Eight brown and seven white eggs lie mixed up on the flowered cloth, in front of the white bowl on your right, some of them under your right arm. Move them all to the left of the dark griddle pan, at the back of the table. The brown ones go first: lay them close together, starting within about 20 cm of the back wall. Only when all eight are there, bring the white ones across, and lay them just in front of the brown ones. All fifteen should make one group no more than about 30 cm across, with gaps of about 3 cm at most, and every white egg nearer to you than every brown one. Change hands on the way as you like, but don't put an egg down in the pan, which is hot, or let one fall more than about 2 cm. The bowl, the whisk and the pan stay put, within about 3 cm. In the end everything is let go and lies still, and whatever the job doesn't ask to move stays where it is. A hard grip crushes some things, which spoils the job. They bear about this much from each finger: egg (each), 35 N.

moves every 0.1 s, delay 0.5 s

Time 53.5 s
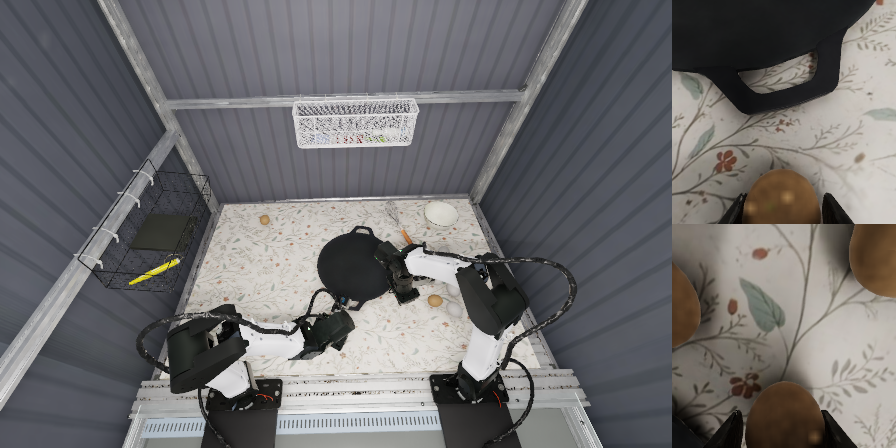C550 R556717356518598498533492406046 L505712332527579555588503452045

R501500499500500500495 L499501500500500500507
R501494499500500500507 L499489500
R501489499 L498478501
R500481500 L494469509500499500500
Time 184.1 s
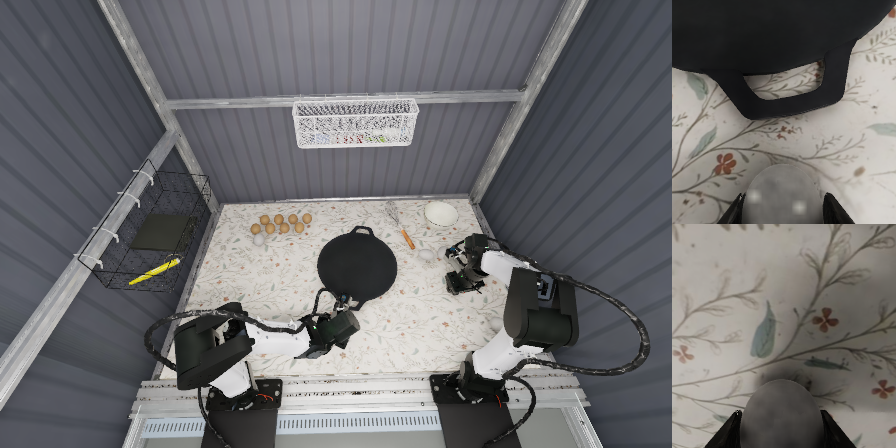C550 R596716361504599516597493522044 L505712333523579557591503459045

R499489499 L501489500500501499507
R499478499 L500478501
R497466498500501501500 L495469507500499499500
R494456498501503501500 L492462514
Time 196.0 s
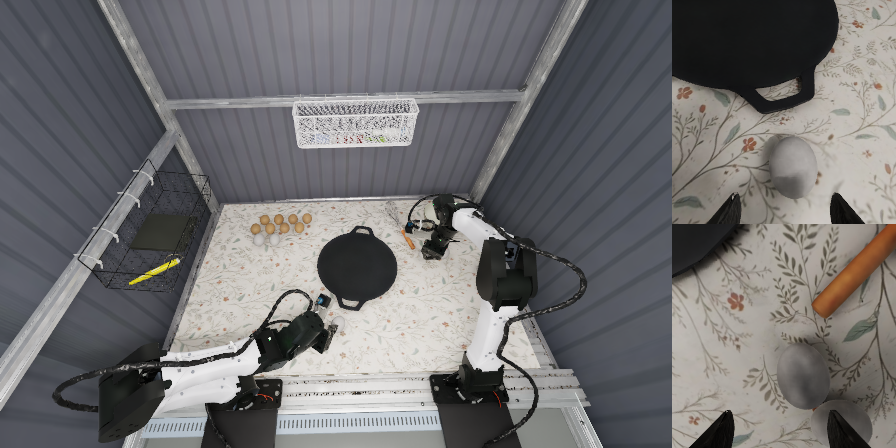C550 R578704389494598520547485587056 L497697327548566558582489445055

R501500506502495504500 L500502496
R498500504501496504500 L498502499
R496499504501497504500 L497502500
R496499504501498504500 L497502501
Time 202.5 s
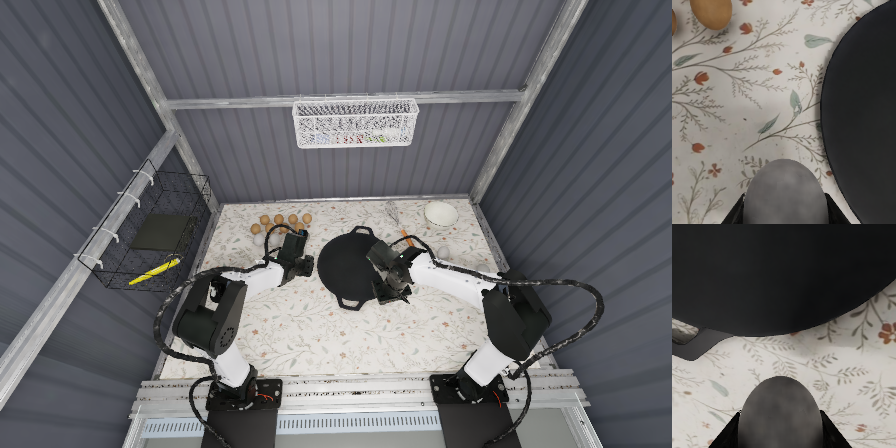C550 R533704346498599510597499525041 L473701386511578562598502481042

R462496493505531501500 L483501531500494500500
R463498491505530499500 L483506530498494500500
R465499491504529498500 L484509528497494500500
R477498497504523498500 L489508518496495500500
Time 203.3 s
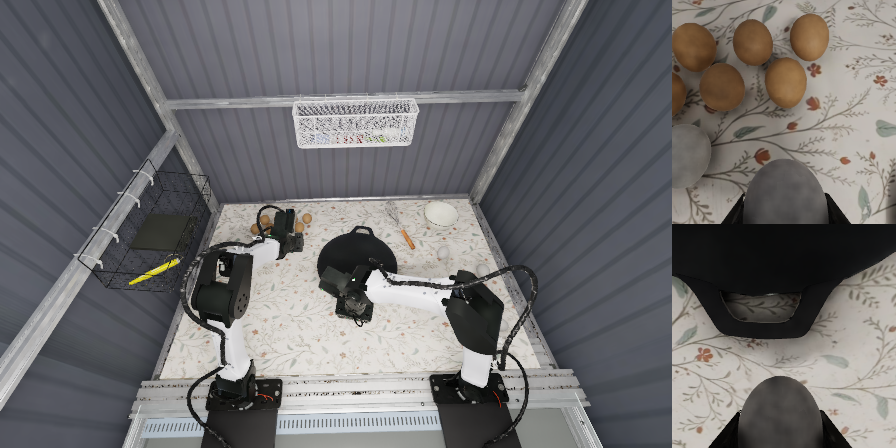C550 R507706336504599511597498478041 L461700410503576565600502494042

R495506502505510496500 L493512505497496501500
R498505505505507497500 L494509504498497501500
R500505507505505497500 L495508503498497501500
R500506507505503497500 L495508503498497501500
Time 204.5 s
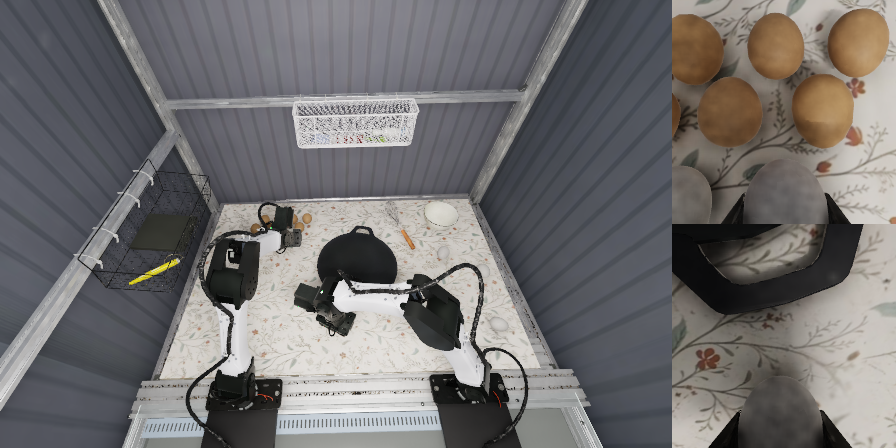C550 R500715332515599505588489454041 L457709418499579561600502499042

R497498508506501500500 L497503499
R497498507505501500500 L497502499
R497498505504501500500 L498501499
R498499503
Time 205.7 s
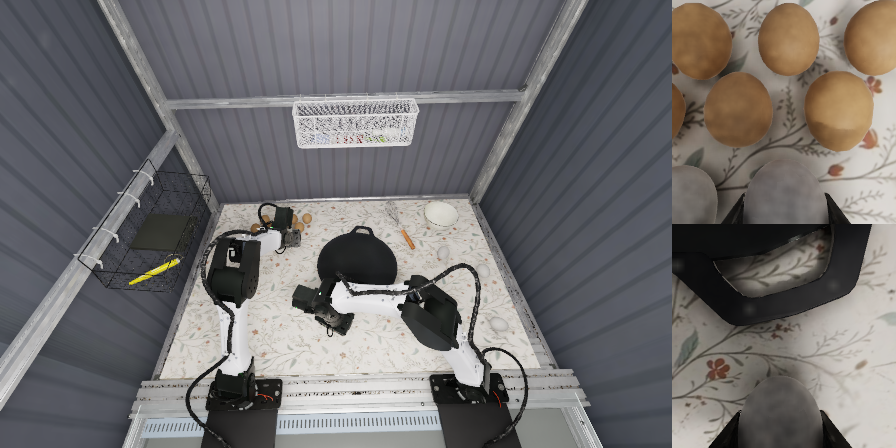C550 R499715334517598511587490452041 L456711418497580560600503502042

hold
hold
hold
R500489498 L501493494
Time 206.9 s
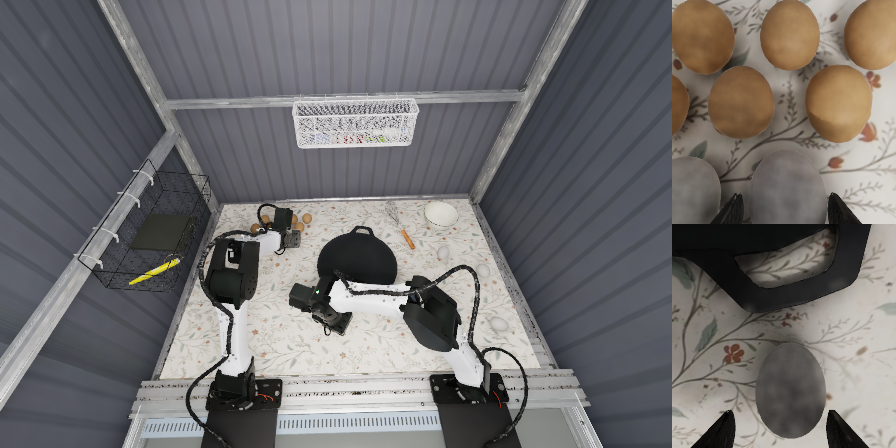C550 R497712334516598511587491452055 L456710417497580560600503502052

R544496526 L524494462502510498500
R541496526502498501500 L525493464503510497500
R538494527503497502500 L525492466504509497500
R538494528503497502500 L524492468504509496500
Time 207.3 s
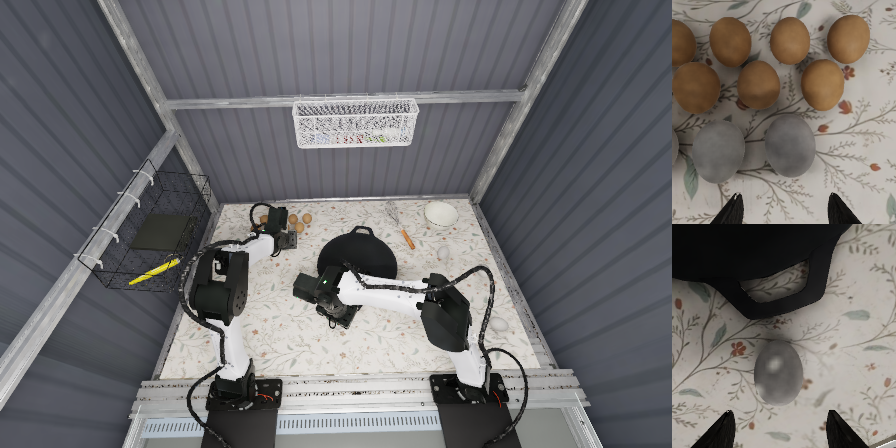C550 R502701336515598511587492451055 L455699408498578562600502500052

R537494529503497502500 L524493467504509496500
R538496528503497502500 L524494467504509496504
R538496527503497501500 L524495466504509496500
R538496527504497501500 L524495466504508496500
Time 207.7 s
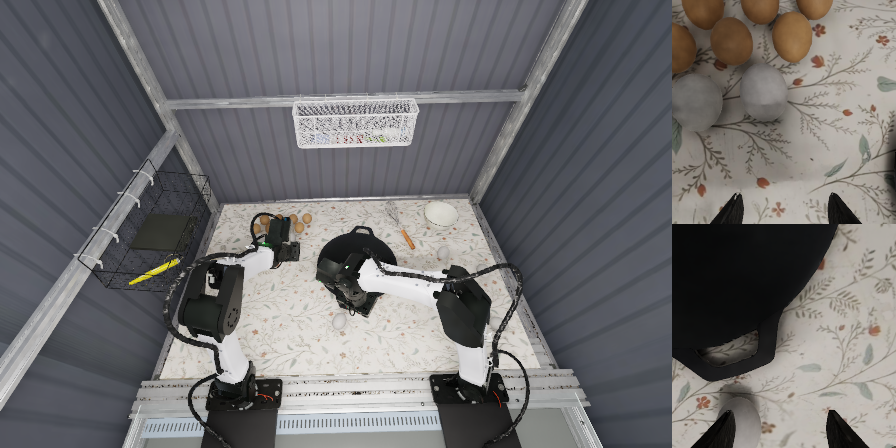C550 R517702343519598509585488448055 L460699396504579562600501493052

R537495528504496501500 L523496466503508496500
R538496527504496501500 L522496466503508496500
R538496527504496502500 L522497466503507496500
R538496527504496501500 L521498465502507495500
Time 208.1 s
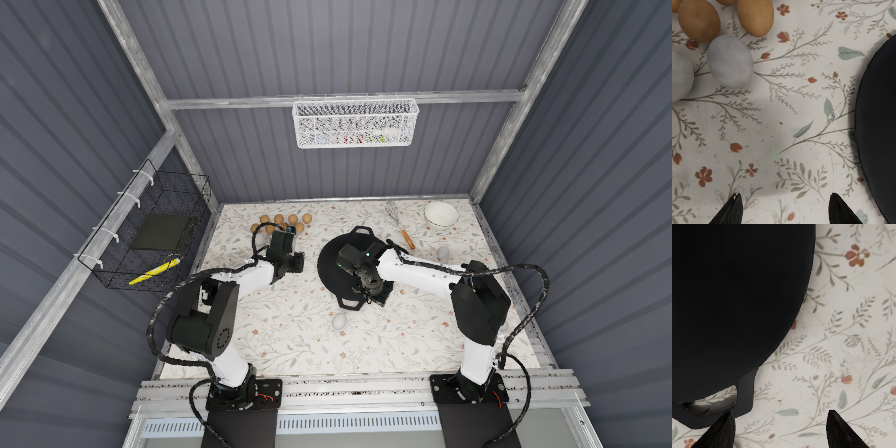C550 R529702351518598509584489447055 L466699385510577563599499485054

R538496527504496501500 L521498465502507495500
R537496527504496502500 L520499465502507495500
R537496526503496502500 L520499465502506496500
R537496525503496502500 L520500465502506496500
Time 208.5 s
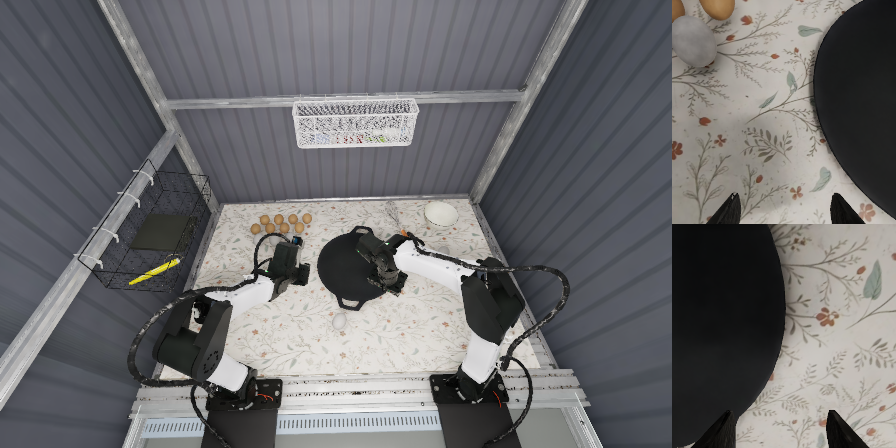C550 R541703359518598510584490446055 L472698375517575564597499476055

R535496526503496502500 L518500466502506496500
R533497526504496502500 L516501466501505496500
R532497528504496503500 L515501466501504497500
R532498530504496503500 L515501466501504497500
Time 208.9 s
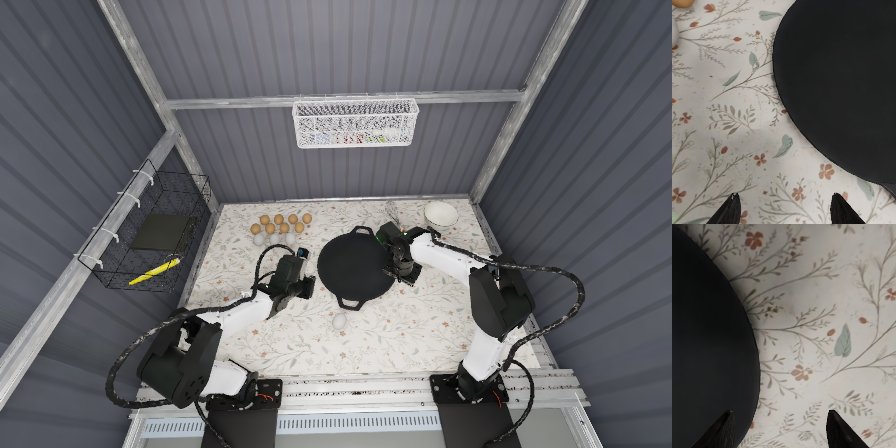C550 R552703367518598511583491445055 L478697365523573564595496469055

R532499531503496503500 L513503465501504497500
R532498533504496503500 L511505465500503498500
R532498533504496502500 L511506465500503498500
R532497533504496502500 L511505466500503498500
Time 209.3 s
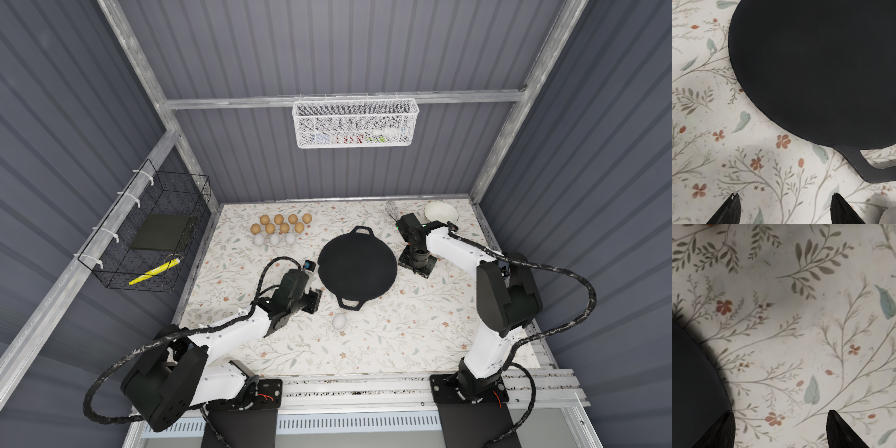C550 R566703374519597512582491444055 L485697353533570563591494460055

R532497532504496502500 L509507467500503499500
R522497524504496503500 L503507477
R519497521504496503500 L501507480499500500500
R516497520504496503500 L499508482
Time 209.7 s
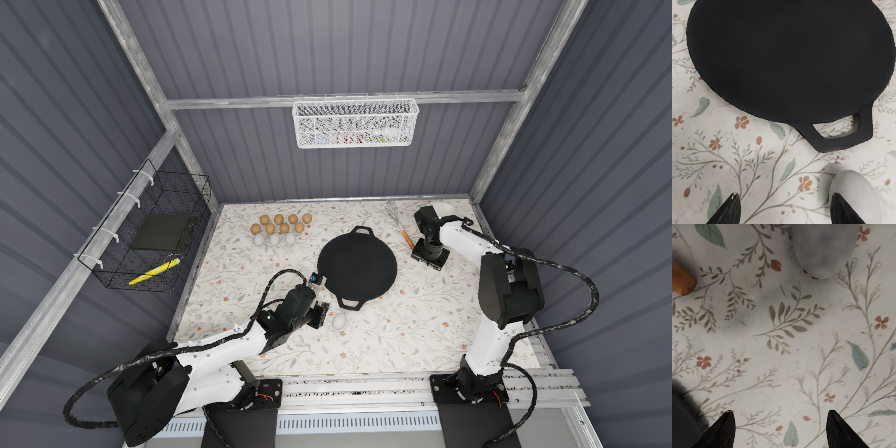C550 R578704382519597512582491443055 L491696342540567562588491452055

R516497522504496502500 L500508480499500501500
R516497520504497502500 L498509483499500501500
R514497517504498502500 L496509487
R511496515504498502500 L495509489
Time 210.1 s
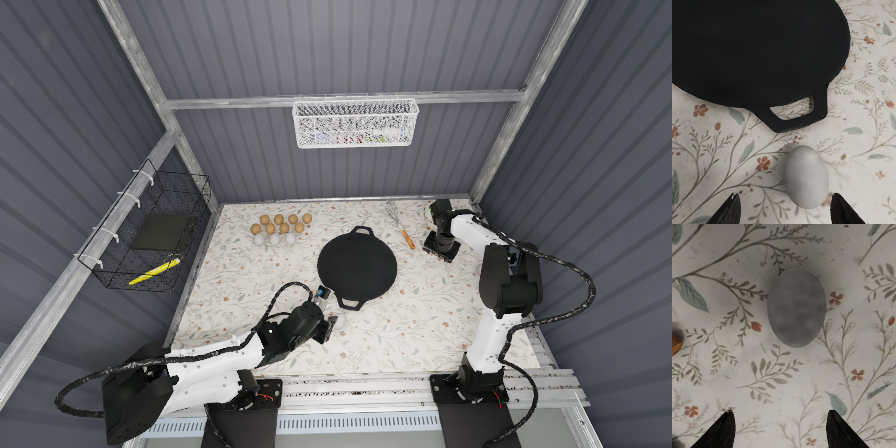C550 R588705389519597513582492443055 L497695333546565560584490447055

R510496514504498502500 L496508490499499502500
R509496514504498502500 L495508491
R509496514503498502500 L495508491
R509496513503498502500 L495508490499500503500
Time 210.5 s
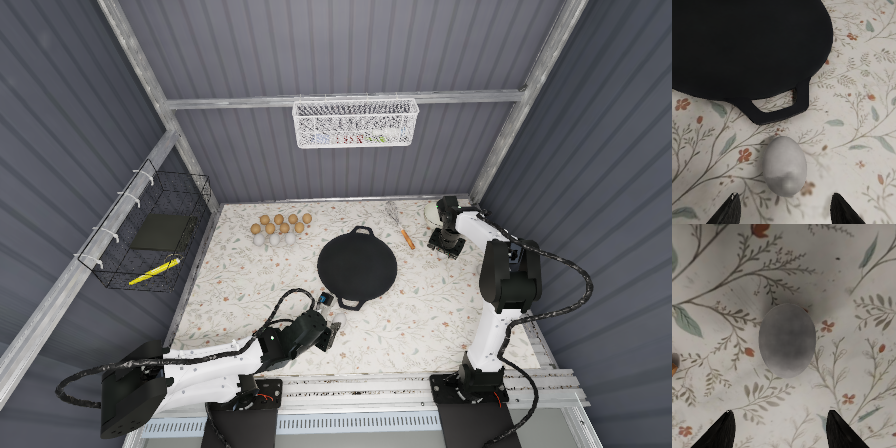C550 R592705392518597513582492444055 L499695328549564559583488445055

R508496512503498502500 L494508491
R506497508503498503500 L493508494
R503497506502498503500 L493508495
R502497506502498502500 L492508496
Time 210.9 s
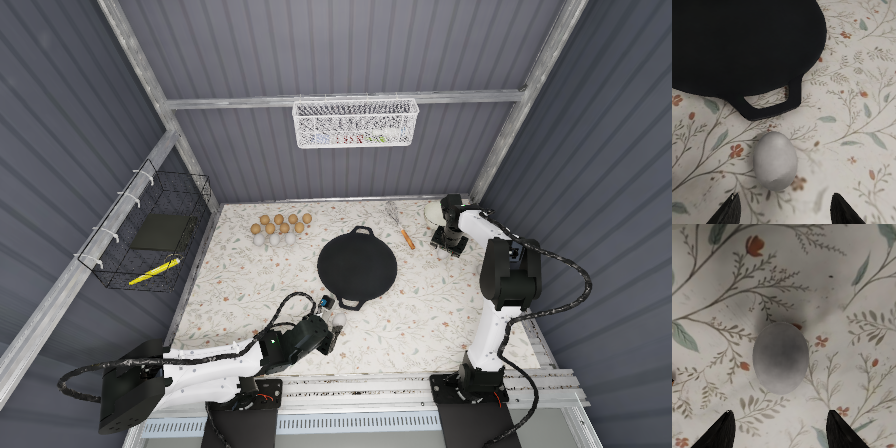C550 R596705395518597514582493444055 L500695326549564559582488444055

R502497506502498502500 L492508496
R502497505502498502500 L492508496
R502497504502499502500 L492508496
R501497504 L493507497
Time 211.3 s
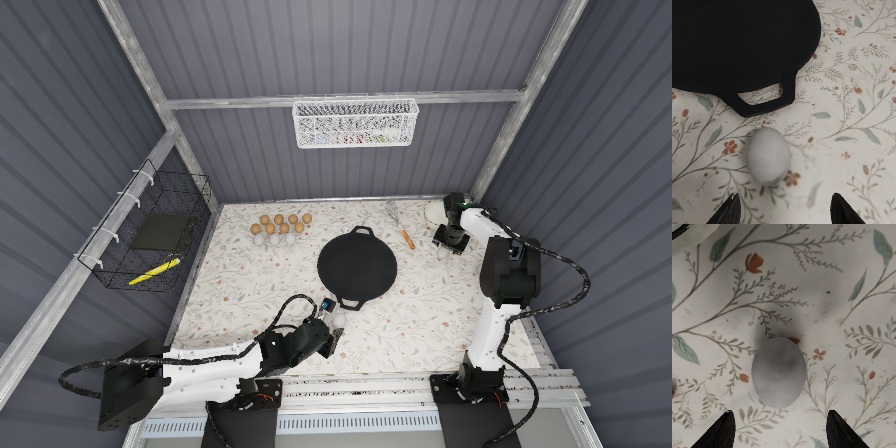C550 R597705397518597515583493444055 L501695324550564559582488444055

R500498504 L495505498
R499498503 L498503499
hold
hold
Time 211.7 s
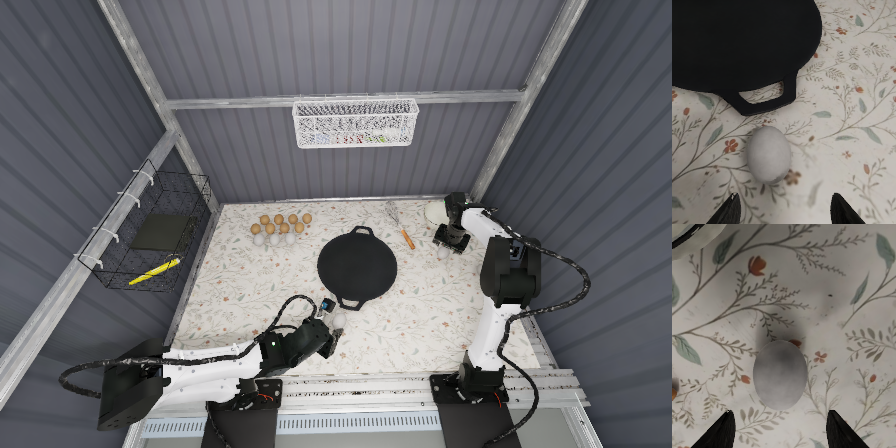C550 R598705397517597515583494445055 L500696324549564559582488444055

hold
hold
hold
hold
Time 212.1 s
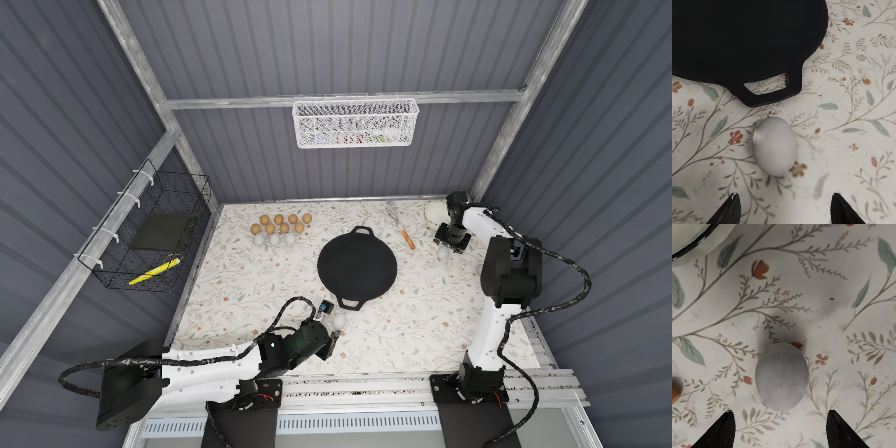C550 R598704398515597516584496445055 L499697323548565559583490445055

hold
R500508499499501500500 L504507507499498502500
R500515500497502500500 L508515513498497504500
R501524500495503500500 L512521520496494508500
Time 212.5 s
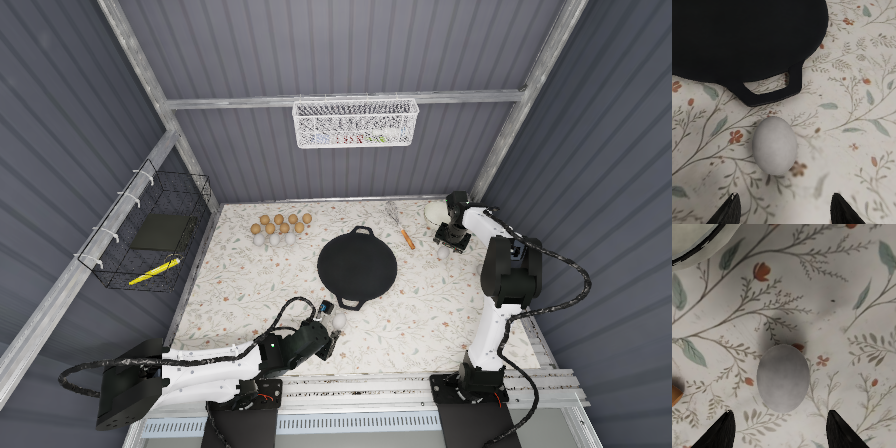C550 R598704398515597517584496445055 L499697323548565559583490445055

R502532500492504500500 L519517526495492509500
R502530501493504500500 L525508530497492506500
R503522504495504500500 L523508529497493505500
R504512504497503500500 L513508522498494504500
R504507504499503499500 L509506517499495503500
R504504501 L507500511500497501500
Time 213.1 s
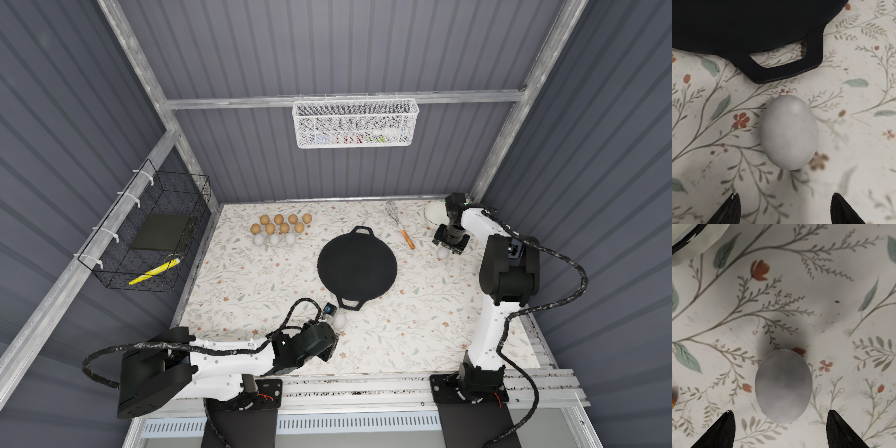C550 R598708398515598514583495445055 L499707325537574556585498447055

R503503499 L505497509
R503502499 L503495508
R503503498 L503495507
R503503498498502499495 L503495507501498499495
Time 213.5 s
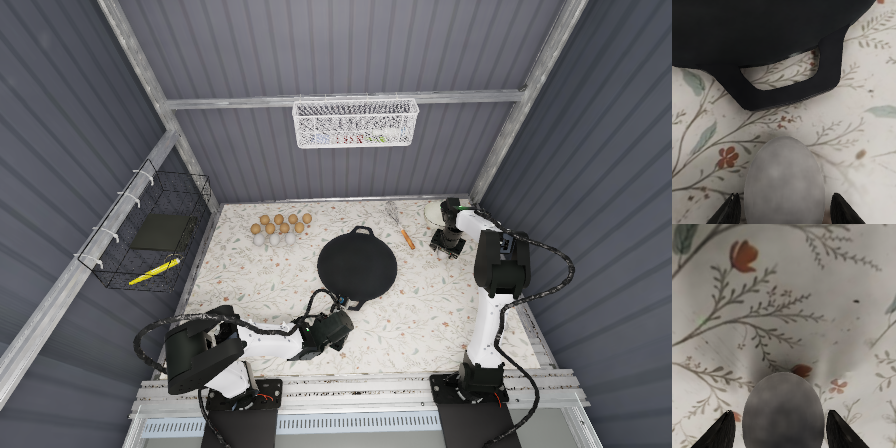C550 R598716399515599508583492444055 L504713332527579554588503452055

R503502498498502499495 L503495507501498499495
R503502499499501500494 L502496506500498500494
R502499498499501500494 L501498504500499500494
R501498498499500500494 L499501501500499501494
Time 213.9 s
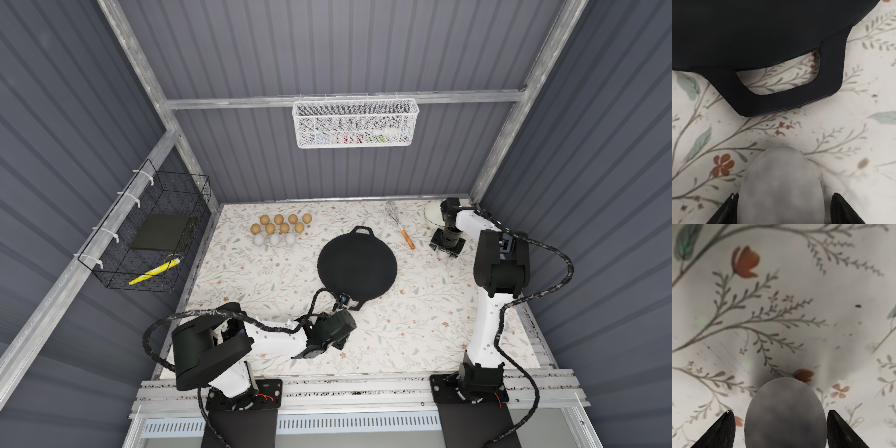C550 R598716399515599509582492444055 L505713332526580554588503453055

R500498498499500500494 L498502499500500501494
R499499499500500500494 L499502499499500501494
R499499499500500500494 L500501499499501500494
R499500500500500500495 L500501498499501500494
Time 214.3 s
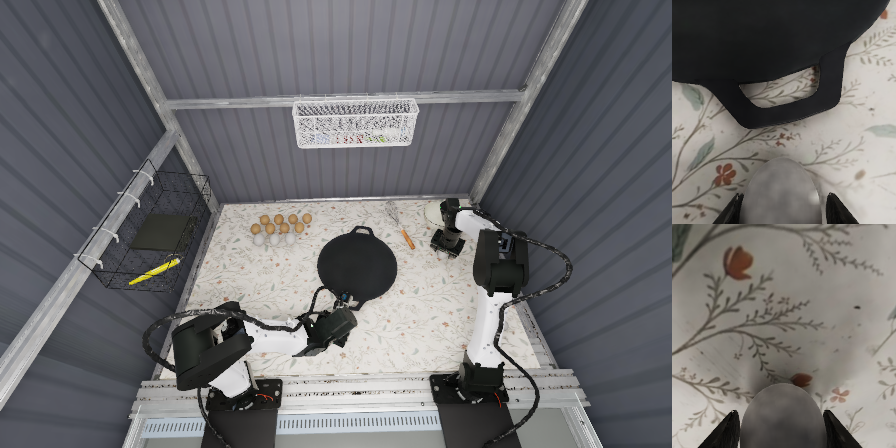C550 R598717399515598508582492443048 L506712334526579555589503454048

R499500500500499500495 L500501498499501500495
R499500500500499500507 L500501498499501500495
R499488500 L500493499499501500507
R499477500 L500486499
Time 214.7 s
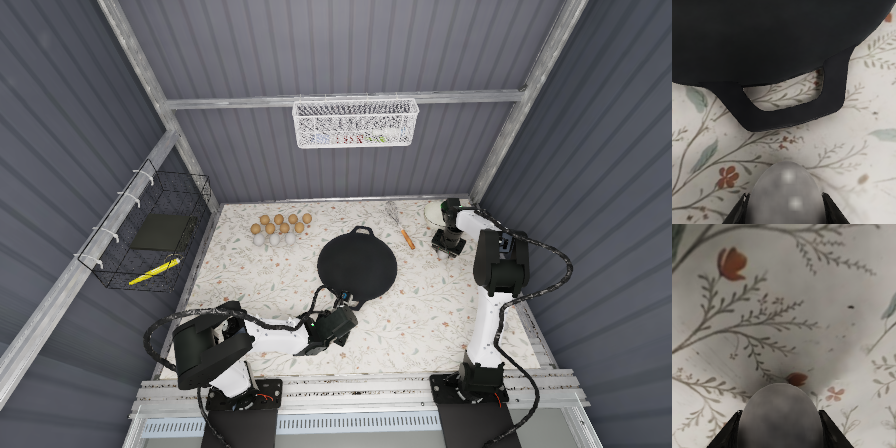C550 R599717399516599507581491442043 L506712335525579556589503455042

R497463499 L497476502499500500500
R495454498 L497467506
R486455488 L494466515501498497500
R478458480502499501500 L490472519502498498500
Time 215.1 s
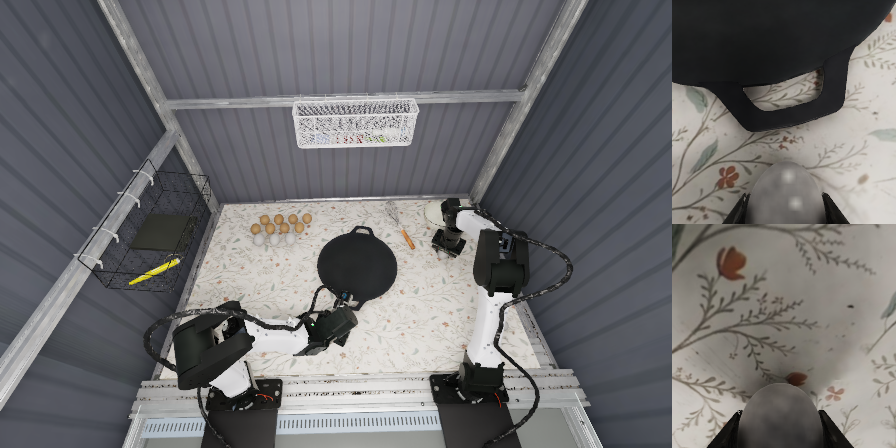C550 R599717399516599507581491442043 L506712335525579556589503455041

R468468474502498501500 L486483522501497499500
R462482469502498501500 L485488523501498499500
R461494466500498501500 L488489525501498498500
R463498468 L490488527502499497500
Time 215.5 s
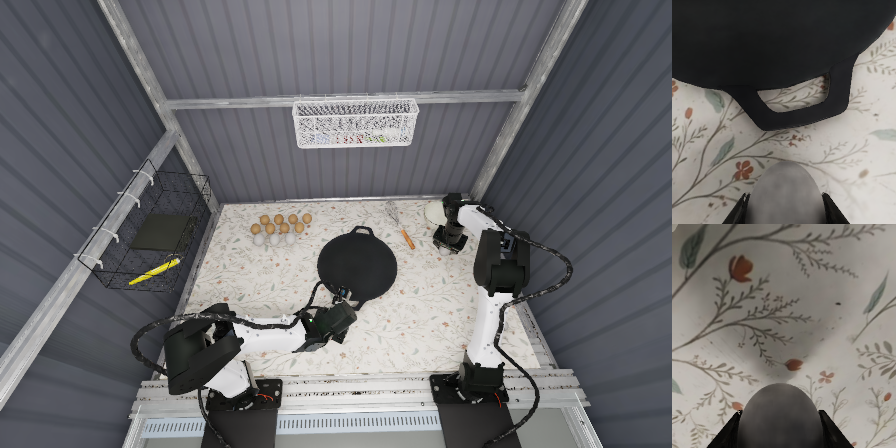C550 R599711399515599505581490442043 L504707336523580555590504456041

R464496474503500501500 L492487528503499496500
R464494476505500502500 L492489528504500496500
R465494476506501502500 L493489529504500496500
R465495476505501502500 L494490531504500496500
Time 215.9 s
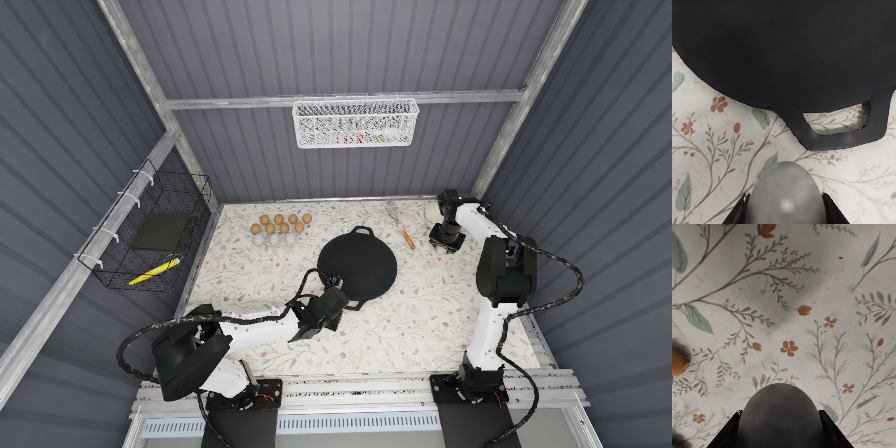C550 R590702392515599507582491444043 L497704343518581556593505463041

R464496476505501502500 L495490533504499496500
R464497476504501502500 L496489534505499495500
R465497475504501502500 L497488535505499495500
R465497475504501502500 L497488536506499495500
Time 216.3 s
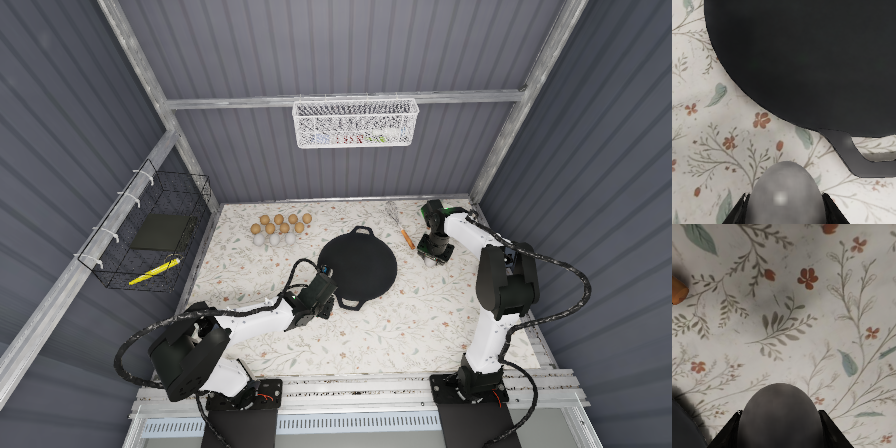C550 R578703381514599505584490446043 L490703351515581557595505468041

R466498474504501501500 L498488537506499496500
R466498473504501501500 L498488537506499496500
R467499473504502502500 L499488538506499496500
R467499473504502502500 L499488539506499496500
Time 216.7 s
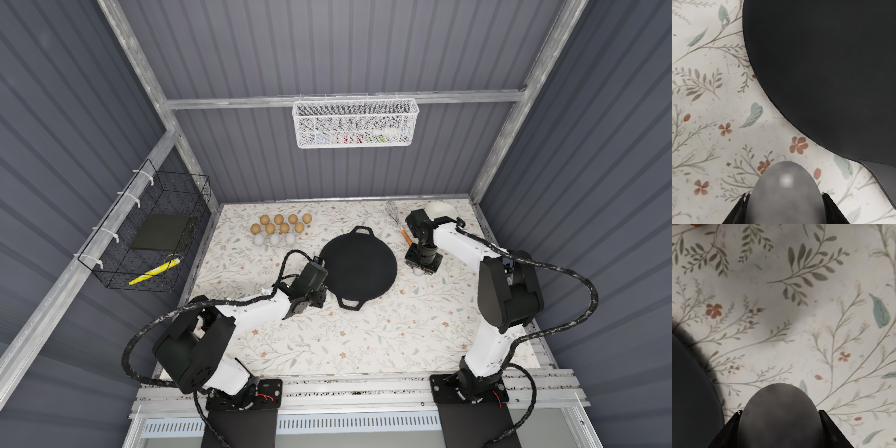C550 R567703373513599506585492448043 L484704360512582557596504474041

R467499474503502502500 L500488540506499496500
R466499474503502502500 L501488540506499496500
R466500475503502502500 L501488541506499496500
R466500475503502502500 L502488541506498497500
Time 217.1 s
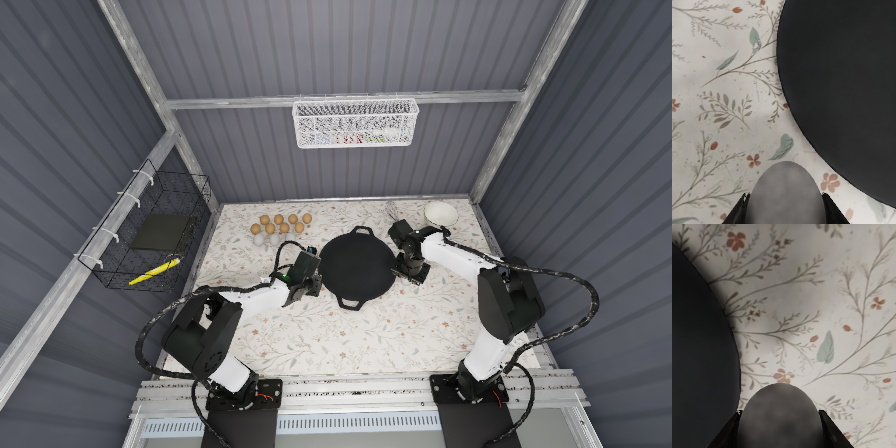C550 R555703364513599508586493449043 L480704369509581557598504479041

R465501477503502501500 L502488541506498497500
R465501478502502501500 L503489540506498497500
R463502481502502501500 L501490539505498498500
R461502484502502501500 L500491538505497498500
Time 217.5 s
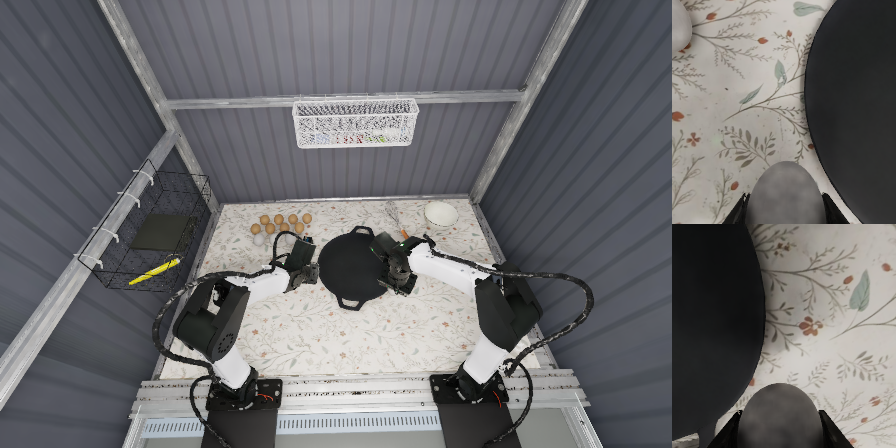C550 R543703356512599509587495450043 L477704379507581558599503483041

R461501484 L500491538504497498500
R461501483 L499492537504497498500
R462501482501502500500 L498494537503496499500
R463502481 L497496536503496499500
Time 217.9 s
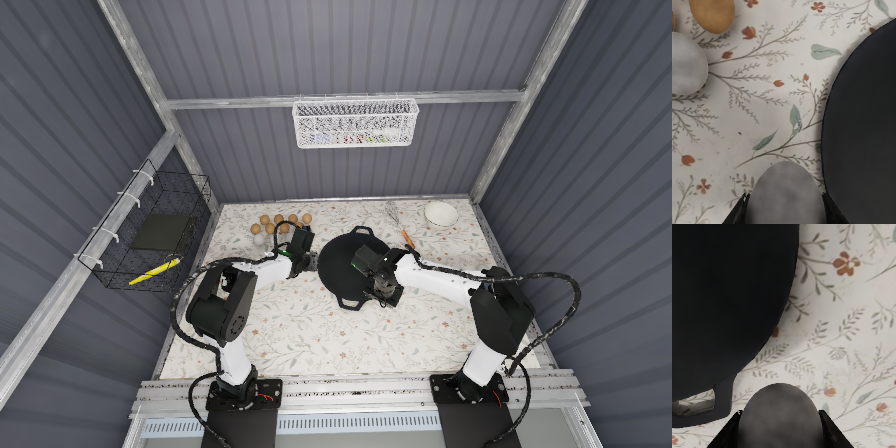C550 R532704348510599511587496452043 L476703391505580560599502488041

R465503481 L497501534501495499500
R467505481500501498500 L495503532501494500500
R479504487 L496502523501495500500
R484509489500501496500 L496504518501496500500
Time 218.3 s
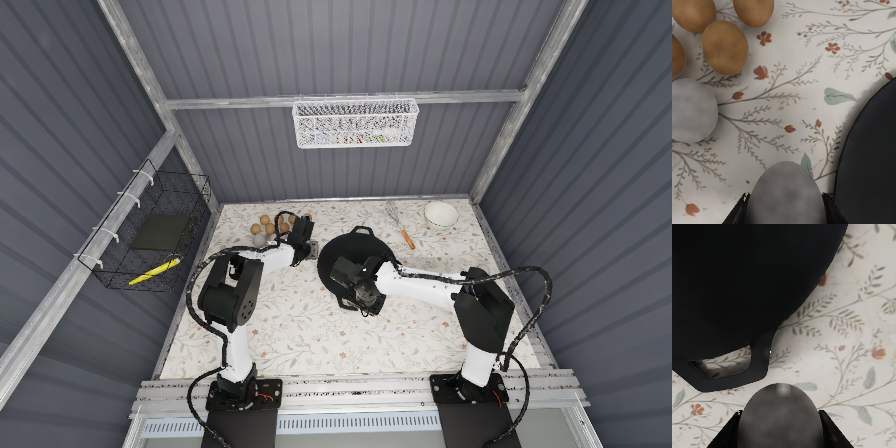C550 R518704343509599512588498452043 L475702402503579562600502492041

R489511491499501495500 L496505514501496500500
R488514491499500494500 L496505516502496500500
R490512491499500495500 L497504515502497500500
R495511493500500495500 L497502513502498500500
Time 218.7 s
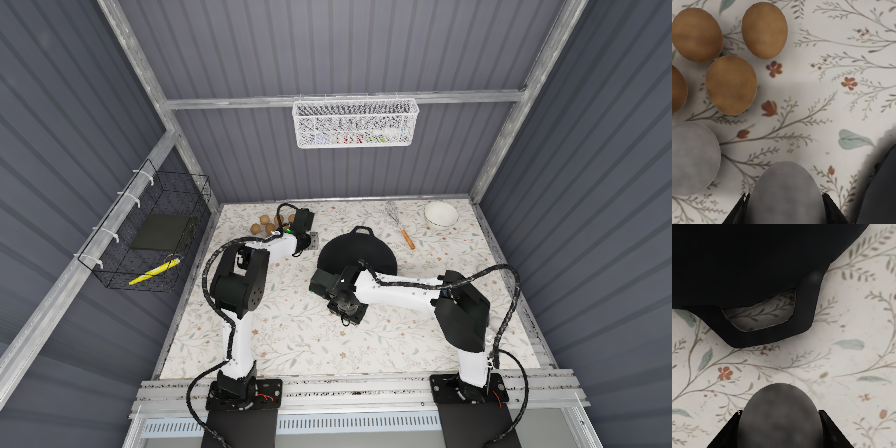C550 R505706337508599513588499452043 L474705412501579561600502497041

R499510495500500496500 L498499512503498500500
R502510497500500496500 L498498511503498500500
R502510497500499496500 L499499510503498500500
R501510497500499496500 L499499510503499499500
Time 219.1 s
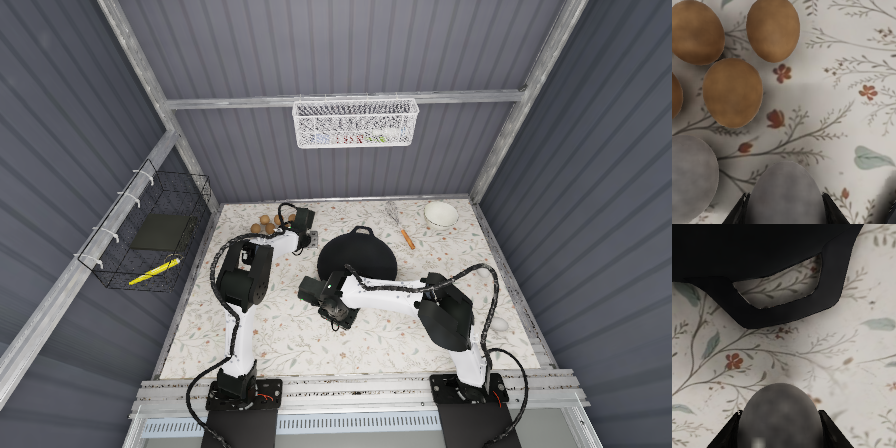C550 R500709335510599512588496452043 L473709415498581559600503499041

R500511498500499497500 L499499510503499499500
R500509498 L499498510503499499500
R499506498 L500498510503499499500
R500503498 L500498508503499500500
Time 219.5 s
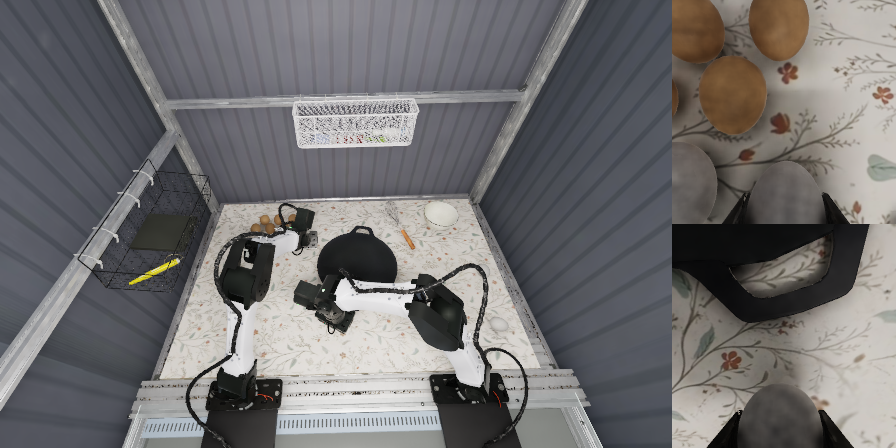C550 R499712334513599511587494451043 L472711416497581558600503500041

R501503498 L500497507503499500500
R501503497 L500498507503499500500
R501503497 L500498507503499500500
R501503498 L501498506
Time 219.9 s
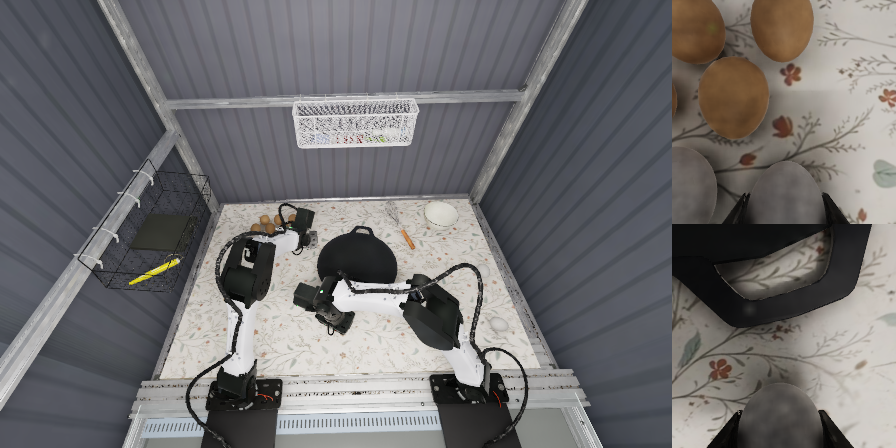C550 R499715334515598510587491452043 L471712417497581558600503501041

R501503498 L501498505
R502503499 L501498504
R502501500 L501498503
L501498502
L501498501
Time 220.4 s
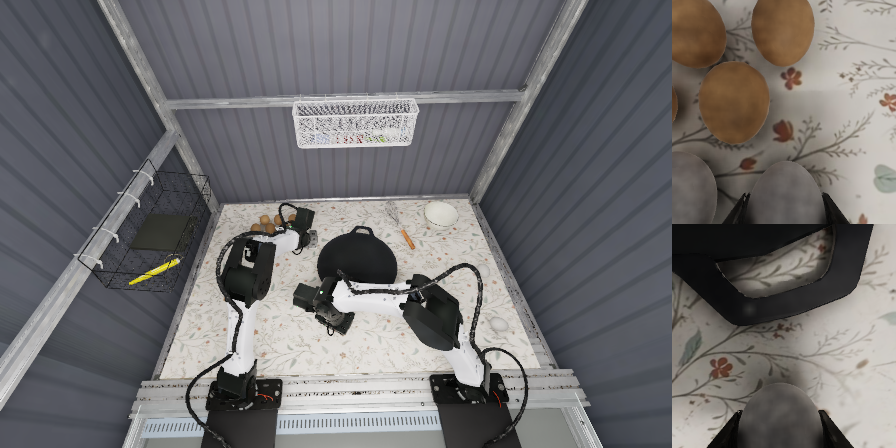C550 R499715334515598510587491452043 L471712418497581559600503501041

L501498500
L501498500
L501498500
L501498500
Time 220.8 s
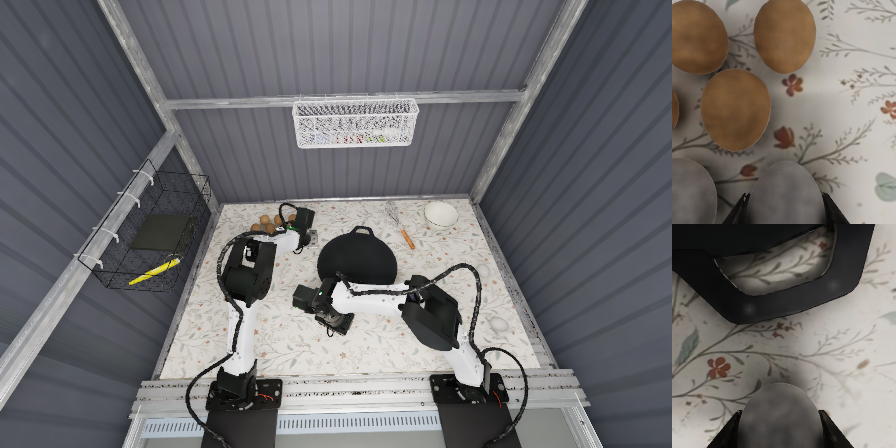C550 R499716334516598510587491452043 L471712419496580560600503502041

hold
L501498500
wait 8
R500500500500500500514 L500499500500500499514
R500500500500500500514 L500499500500500499509
R500500500500500500509
hold
hold
hold
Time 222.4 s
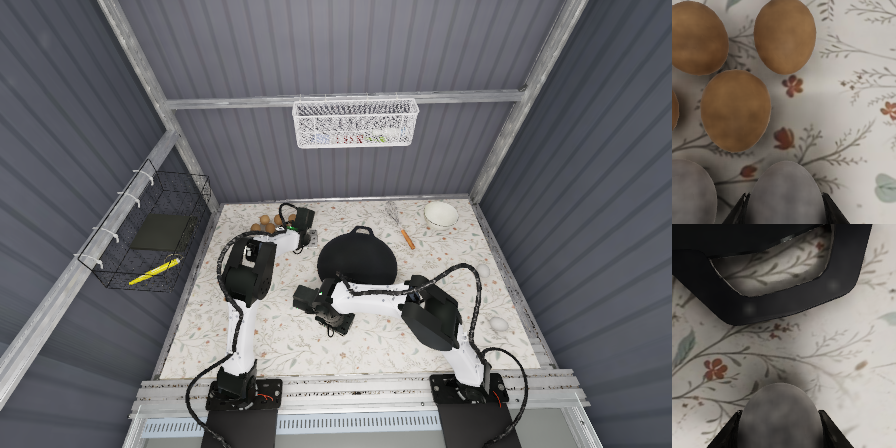C550 R499716334516598510587490452045 L471712419496580560600503502044

hold
R499489498 L500494494
R498478496 L500487490
R497464495501503501500 L501479483
